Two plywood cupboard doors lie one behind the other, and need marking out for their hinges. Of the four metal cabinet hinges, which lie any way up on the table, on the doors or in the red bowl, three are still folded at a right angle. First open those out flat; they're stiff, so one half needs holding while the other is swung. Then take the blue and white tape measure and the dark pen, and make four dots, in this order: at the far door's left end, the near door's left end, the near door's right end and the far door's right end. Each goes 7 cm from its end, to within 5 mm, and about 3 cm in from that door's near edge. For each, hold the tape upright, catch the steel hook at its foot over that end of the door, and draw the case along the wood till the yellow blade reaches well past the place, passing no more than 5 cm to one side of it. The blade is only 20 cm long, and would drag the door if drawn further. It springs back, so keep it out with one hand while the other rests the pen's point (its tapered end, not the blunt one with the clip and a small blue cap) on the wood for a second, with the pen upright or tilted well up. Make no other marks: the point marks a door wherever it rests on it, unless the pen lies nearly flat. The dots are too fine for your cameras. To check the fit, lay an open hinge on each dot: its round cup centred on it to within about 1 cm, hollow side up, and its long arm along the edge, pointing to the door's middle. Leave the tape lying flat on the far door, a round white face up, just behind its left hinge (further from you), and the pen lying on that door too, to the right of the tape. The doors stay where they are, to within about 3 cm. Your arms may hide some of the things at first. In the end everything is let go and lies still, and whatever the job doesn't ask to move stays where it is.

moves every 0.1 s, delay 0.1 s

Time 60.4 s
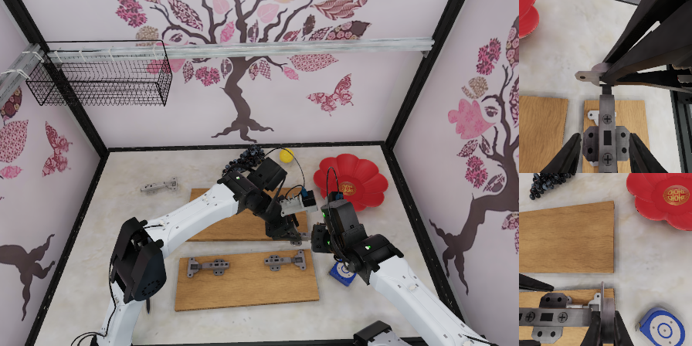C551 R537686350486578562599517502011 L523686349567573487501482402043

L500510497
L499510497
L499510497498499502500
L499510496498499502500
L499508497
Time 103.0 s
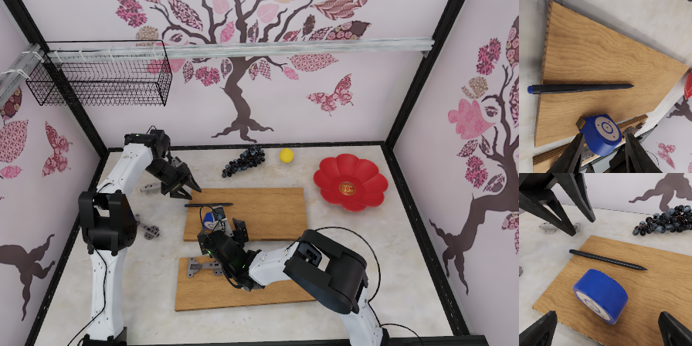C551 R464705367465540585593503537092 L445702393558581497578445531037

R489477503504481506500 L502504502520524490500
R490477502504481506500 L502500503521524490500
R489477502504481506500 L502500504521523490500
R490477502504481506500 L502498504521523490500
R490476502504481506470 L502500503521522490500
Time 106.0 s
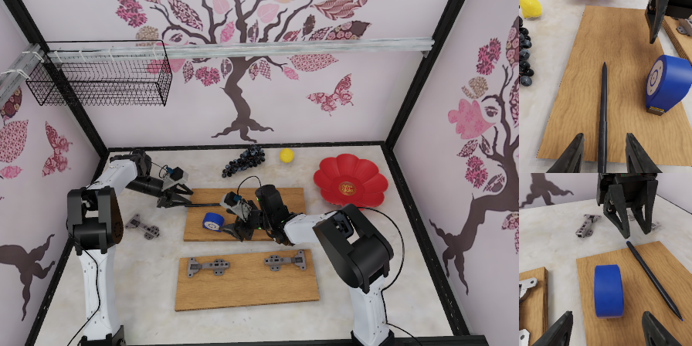C551 R468705370413543524528502596063 L440709393585553502502500400037

R496492501502495504500 L503498500501501496500
R497494500501496503500 L503497501501500496500
R498497499501498502500 L503497501501500496500
R499497500 L502497501
R499498501
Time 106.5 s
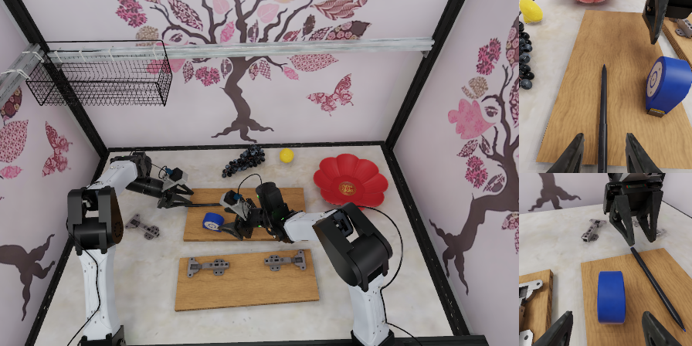C551 R467703370411540520523502597063 L440709393586551502502501400037

hold
hold
hold
hold
hold
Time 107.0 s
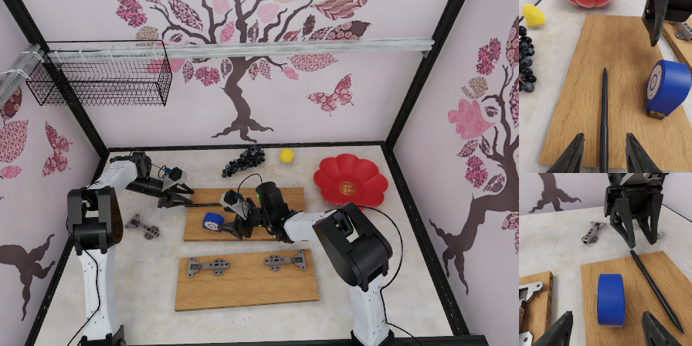C551 R466702370410539520523501597063 L441708393587549502502501400037

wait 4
R499504501 L501503500
R497507502499500499500 L502505500
R493514504 L505511501
R489518506499499500500 L508516501
R484519508 L513520502499499501500
R480517507499499501500 L517521502
R479510504 L520517504
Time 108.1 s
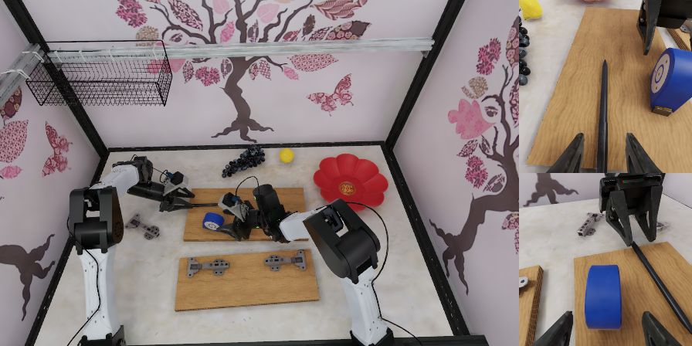C551 R464710372411541519522503597063 L441714393587549503503500400037

R480503502 L521514505
R486498501 L519509505
R490497501 L515507504
R494498501 L511504503
R495498500 L508502503
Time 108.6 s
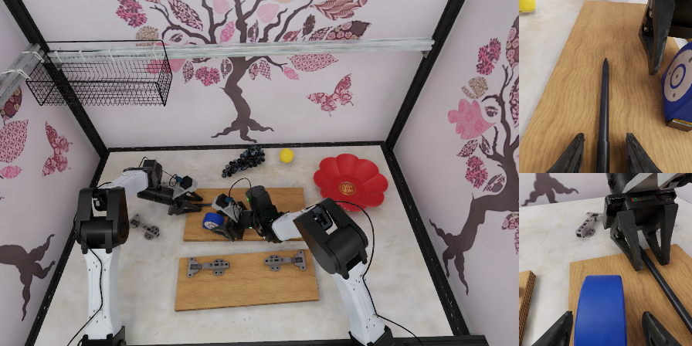C551 R459713373410540518521504598063 L447719393587549503503500400037

R496499499 L507500502
R496498499 L506500501
R496498499 L506500500
R496498499 L506500500
R497499499500500500460 L505500500
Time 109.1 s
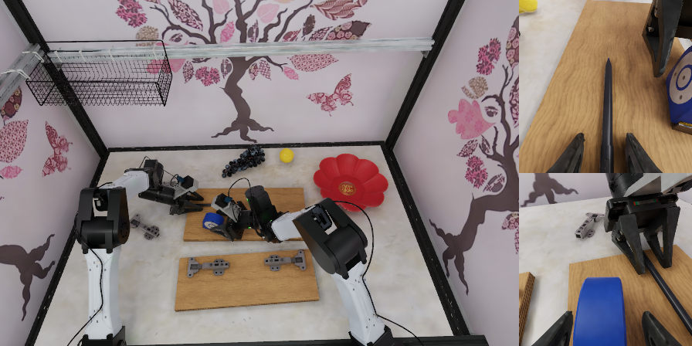C551 R459713373410540518522504598063 L447719394587549504504501400037

R499500500500500500460 L503500500
R500500500500500500460
R501501501500500500471
R501501500500500500472
R501501501500500500472
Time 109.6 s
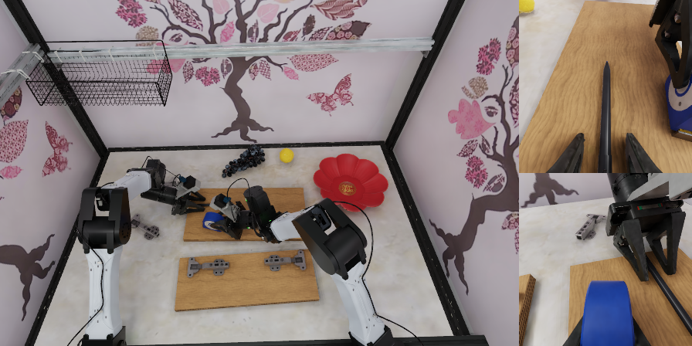C551 R458712373410540518522503598030 L449719394587549503503500400037

L499500501501500501463
L499499501501500501463
L499499501501500501484
L499499500501500501493
L499499500501500501493
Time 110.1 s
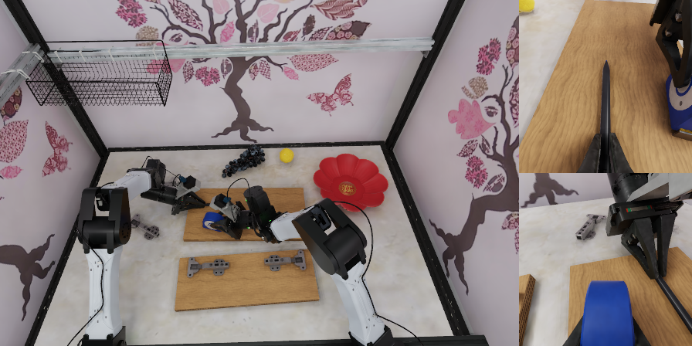C551 R458712373410540518522503598030 L449720394587549503503501400008

L500499500501500501493
R501496500
R501492500
R501482499 L499495500
R501474499 L499492500
R501469499 L499489500
R506457500500501499490 L499478499
R509445501502502500490 L499467499
R506446503503502501490 L500468499
